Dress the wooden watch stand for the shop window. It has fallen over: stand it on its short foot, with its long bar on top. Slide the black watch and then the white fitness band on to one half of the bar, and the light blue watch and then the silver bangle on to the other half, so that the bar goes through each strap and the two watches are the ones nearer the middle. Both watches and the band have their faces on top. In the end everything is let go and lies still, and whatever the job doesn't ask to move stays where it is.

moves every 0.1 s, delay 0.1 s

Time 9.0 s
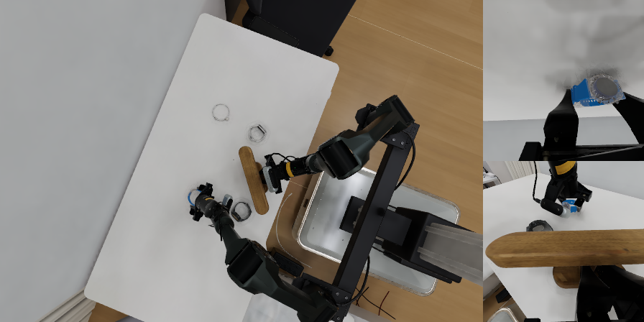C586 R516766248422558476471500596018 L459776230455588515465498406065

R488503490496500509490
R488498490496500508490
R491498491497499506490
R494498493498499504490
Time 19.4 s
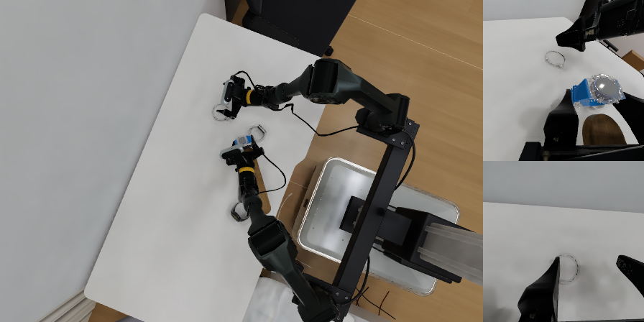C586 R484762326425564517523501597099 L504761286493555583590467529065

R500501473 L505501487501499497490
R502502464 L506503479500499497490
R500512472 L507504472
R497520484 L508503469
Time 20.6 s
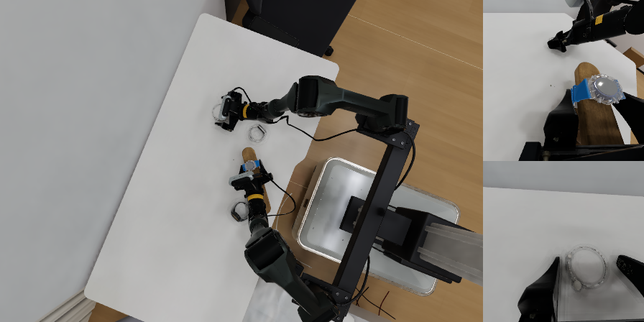C586 R481776317426565517523500597099 L512761262491555583591470530065

R499505498 L503505496497501508490
R501505497 L503507497497501505490
R502505497 L503507497498500503490
R502505497 L504506497
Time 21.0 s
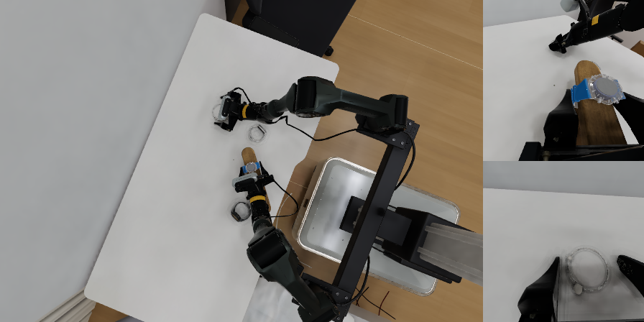C586 R480777317425563518523500597099 L512761261486556582593479530065

R502505497 L505506496
R503505497 L505507496
R503505497 L505508496
R503504497 L505508496
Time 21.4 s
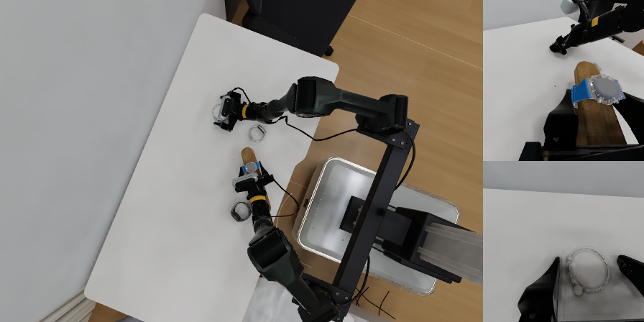C586 R480777317424563518523500597099 L511761262484555582593480531065

R503504498 L505507497
R503504499 L504505498
R503504499 L503502499
R503503499 L502501499
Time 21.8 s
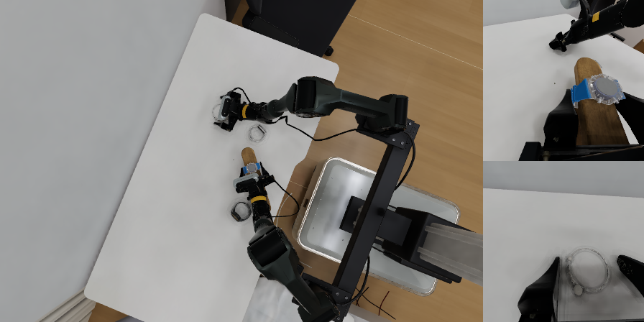C586 R480777317425563518523500597099 L512762261485556581593480531065

R503503499
R502503499
R502503499
R502503499
R502503499
R502503499
R502502499
R502502499
R502502499
R502502499
R502502500
R502502500
R501502500
R501502500
R501502499
R501501500500501499460 L500500500500500500524
R501501500500501499460 L500500500500500500524
R501501499500500500460 L500500500500500500520
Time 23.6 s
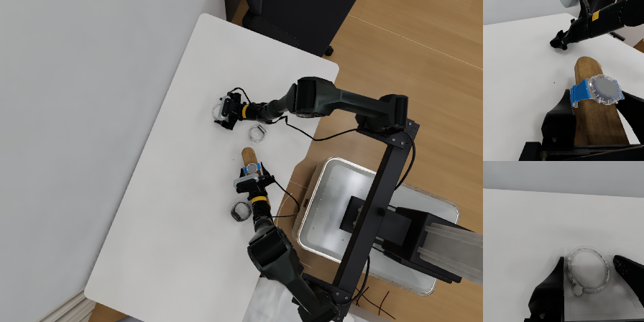C586 R480777317425563519524500597077 L513762261485557581593480531076

R500498499500500500460
R500499499500500499460
R501499499500500499460
hold
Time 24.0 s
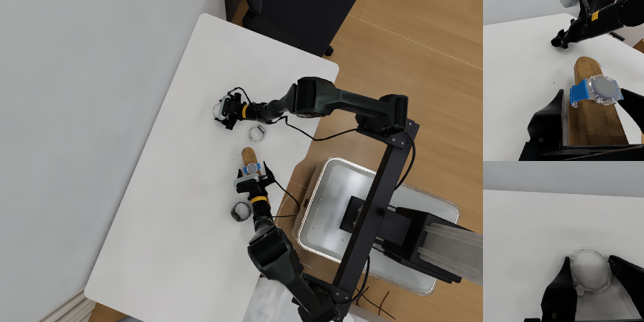C586 R480777317425563519525500597068 L513762261485557581593480531088

hold
hold
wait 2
R500488499 L499488500500500499512
R500477500 L499476500500499499512
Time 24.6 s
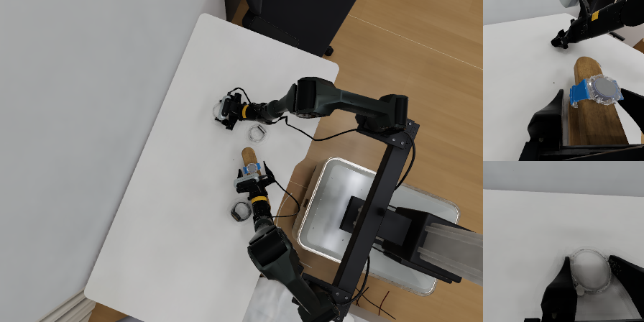C586 R480777317425564519525500597068 L513762261485557581593480531090

R505473494501494489490 L493464495498489491507
R507470490502490481490 L488457491497479483500
R509471486494488475490 L484467484496468474500
R510473485485490474490 L481478479496460468500
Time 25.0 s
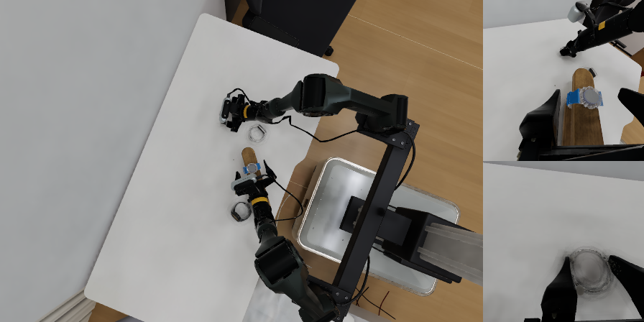C586 R488775312441579512518499598068 L511751259481559578586472542099

R506470485473499478490 L482490473496456465500
R502465487464506483490 L484496470496455465500
R498461489458516488490 L487502466494455465500
R496460492458521490490 L489505464493455465500
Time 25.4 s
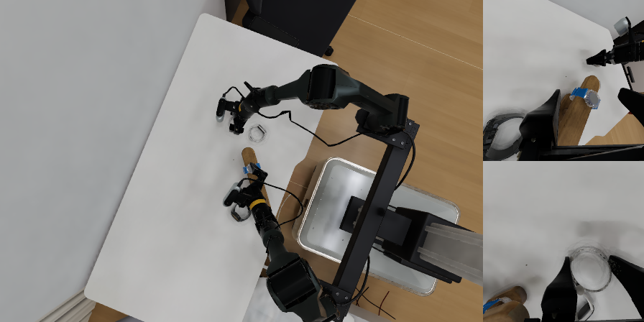C586 R496771303470594482521525594068 L505748251470572563543451576099

R496463494460524490490 L492508462490457464500
R497467495461526488490 L492508462489458463500
R502475495463526485490 L495508462490462459500
R504479496464526483490 L499507463492465456500
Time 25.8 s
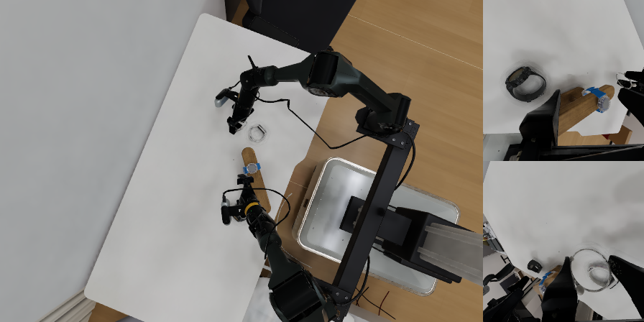C586 R499762297477581446551557564068 L503751238477589539485457589099

R504487492470523484490 L504503466498472452500
R503494488475520485490 L507500468504477449500
R501500482487513492490 L507498469512485451500
R501504477495508498490 L508494472518489455500
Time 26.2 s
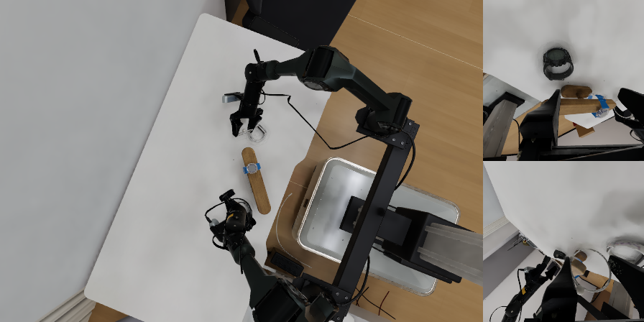C586 R505760290479563425576558528068 L502753225512593534439480577099

R498503481501504502490 L505495478522493464500
R494500486504502505490 L502496483523494472500
R489497498506502506490 L502503492518496483500
R486495508506503507490 L502508499512497490500
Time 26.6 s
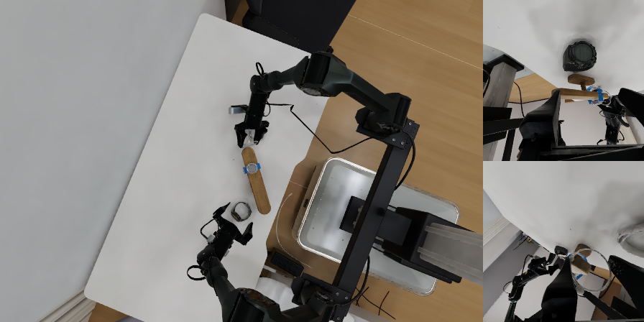C586 R509762280481559422581555522068 L503754216540574553426493567099

R484494513506503507490 L502505503507499495500
R484494513506503506490 L500499504505500497500
R485495513506502506490 L499495504504500498500
R485495513506502506490 L499494504503500498500
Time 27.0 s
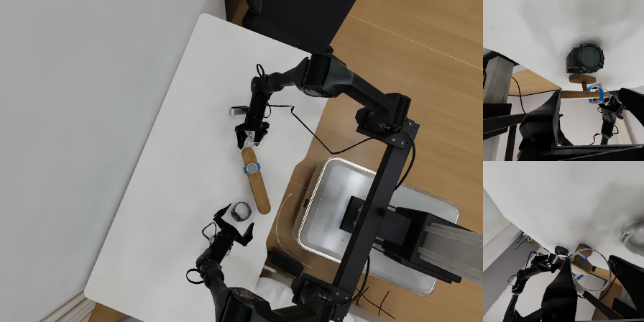C586 R509762280480560423580556522068 L504757216543569558425492566099

R488495511504502505490 L500494503503499498500
R491496508503501504490 L500495503503499497500
R493498506 L500496502502499498500
R496499504 L500497501
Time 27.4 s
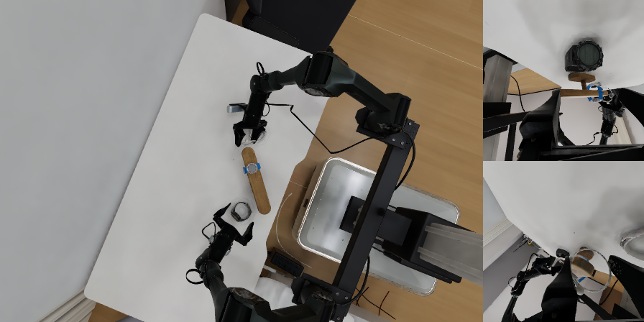C586 R506761282476562425578558523068 L504756217544567559425492565099

R499500502
hold
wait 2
R500501495499501499490 L501506501
R500502491 L502513501500499500500
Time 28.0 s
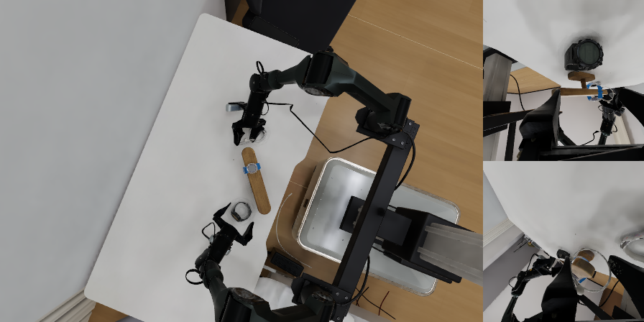C586 R505761283475562426577559524068 L504756217544567560424492565099

R502502483 L503524502500498500500
R506502476 L503533502500497501500
R510502469 L502536502
R511501467 L501535503
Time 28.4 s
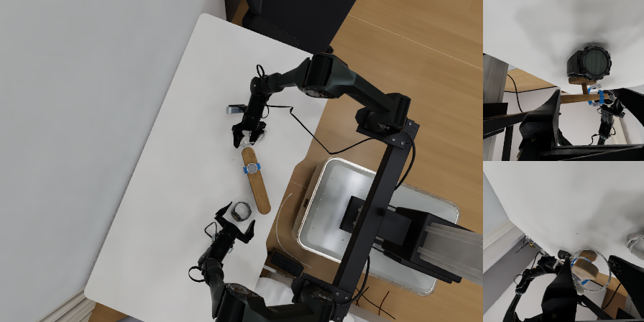C586 R506761279474562426578559522068 L505763218544565562422493562099

R509503472 L500529503
R508505476 L501525503
R506507484 L501520503
R504508491 L501516502
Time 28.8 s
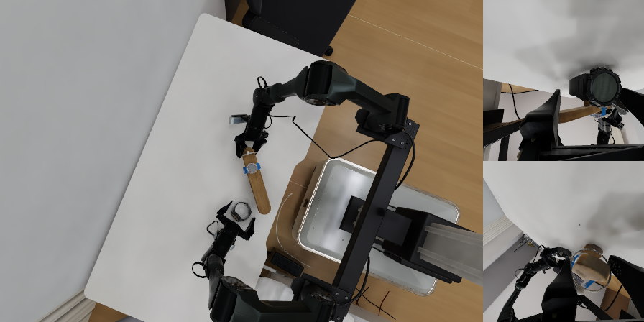C586 R508762271475562426578559523068 L505771218542565563421492561099

R503507495 L501511502
R504506496 L501507501
R505506495 L501505501
R505506495 L501504500
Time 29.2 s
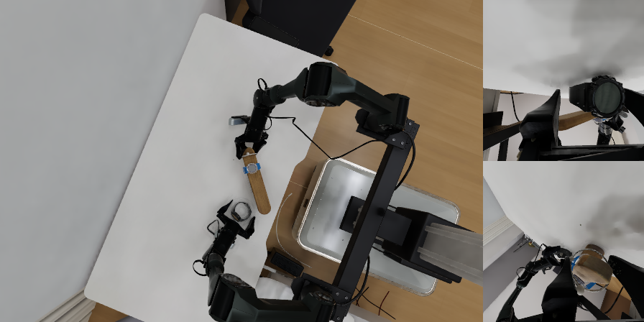C586 R507762270474562426577559522067 L505774219542565563421492561099

R505506495 L501504500
R505506496 L502504500
R505504497 L502503500
R503503497 L501502500
R502502498
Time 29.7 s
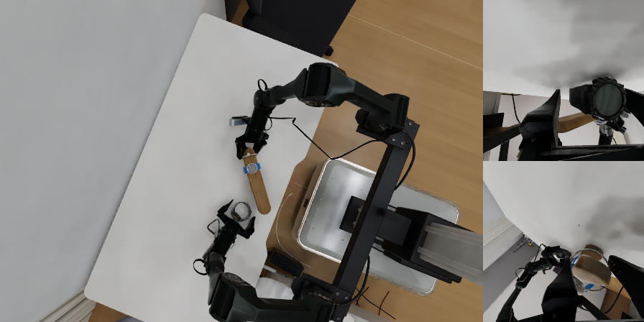C586 R508763270474562426578559522067 L506774219542566562422492562099

R502501499
hold
hold
hold
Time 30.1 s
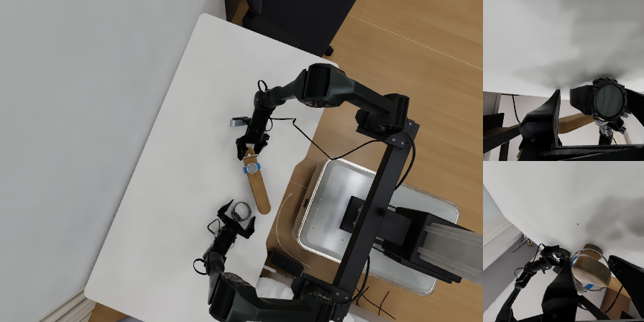C586 R509764269475562426578558523067 L506774219542566562422492562099

hold
R500499500500500500527 L500500500500500500460
R500499500500500500527 L500500500500500500460
R499499500500500500522 L500500500500500500460
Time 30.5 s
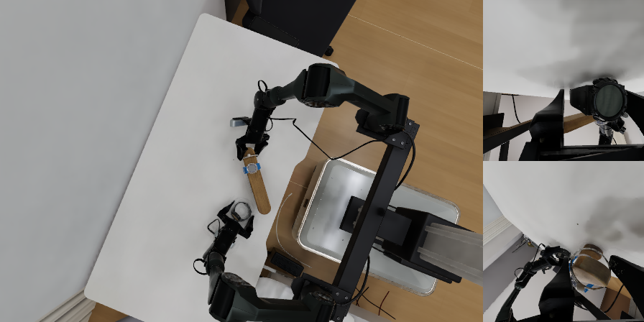C586 R509764269475562426578558523081 L506774219542566562422492562077

L500500500500500500460
L500500500500500500460
L500500500500500500460
hold
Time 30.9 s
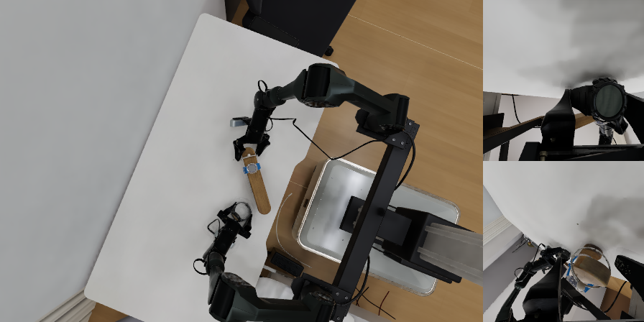C586 R509764269475562426578558522093 L506775219542566562422492562069

hold
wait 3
R502491508500500500507 L501489500
R505483516500500500507 L501477500499501500490
R512472526509503495500 L508474493492510508490
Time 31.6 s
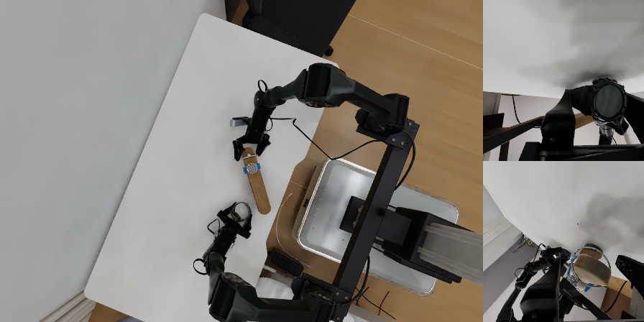C586 R509763270475562426578558522098 L505774219541567562422491562069

R518465534518506490500 L516475486485520514490
R519473539532509490500 L518487479480529523490
R517486544543510493500 L514497475479533528490
R514498545548500503500 L507501473482536531490
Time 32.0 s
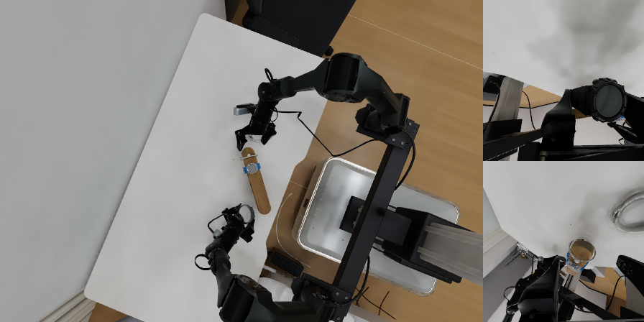C586 R513752280476579444584546529099 L509767215540582541440490579069

R511503544548489510500 L502501474485538532490
R508505539543475515500 L500498476490540532490
R505505535539467516500 L499497478494543531490
R500505528535460515500 L500495481498545528490
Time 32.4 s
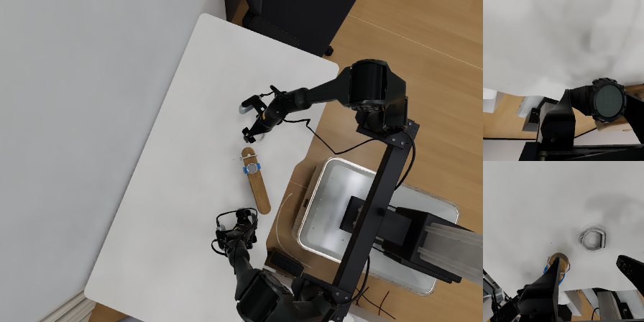C586 R517753292473595485573531561099 L512768207521597512483491598069

R498505522532456514500 L500494484501547526490
R496505516528453513500 L500492489505549524490
R495506511526451512500 L501491494507550523490
R495508506522449511500 L505490498511550520490
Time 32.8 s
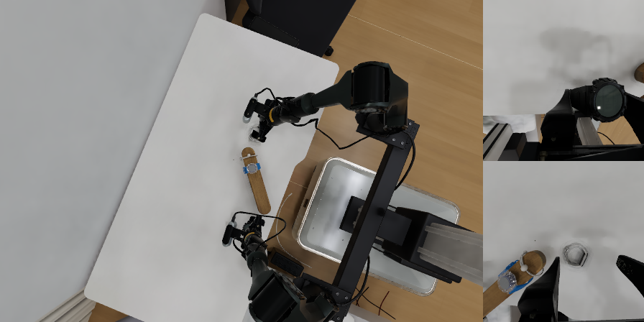C586 R518755300462592501532512594099 L514767200500600507537494593069

R497512502520448511500 L510489501514551518490
R499515498515448512500 L523487498519549515490
R500516495511447513500 L534485494522548512490
R500514490502449518500 L541485501525537508490
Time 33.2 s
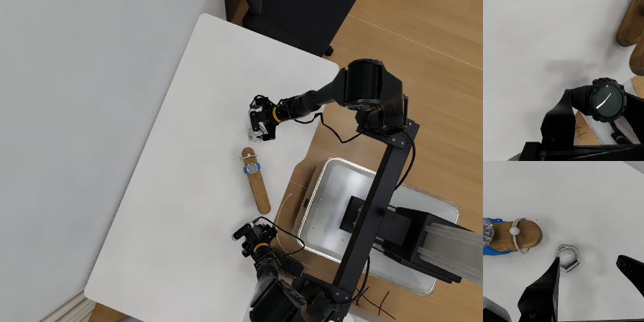C586 R517758301451587494474492596099 L519764198491596525581492558069

R501511485494450521500 L544487509526527504490
R505503484482459522500 L525494524518515502490
R508495485474467521500 L506499534511507502490
R510490490471477517500 L496501533505502501490
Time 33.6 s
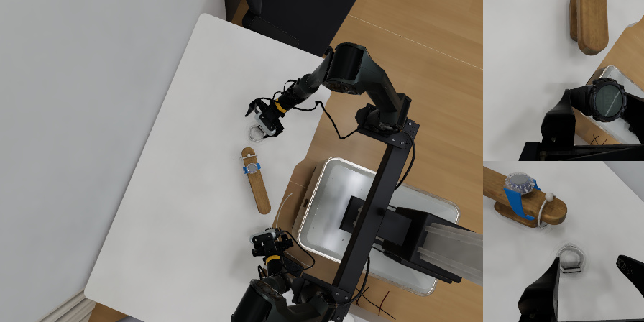C586 R517762298445574460432489573099 L530762201498588548595487528069

R513489493471484513500 L493500528503499500490
R512497495477490508500 L495500515
R509503496483494505500 L497499507
R505503496490497502500 L498498503
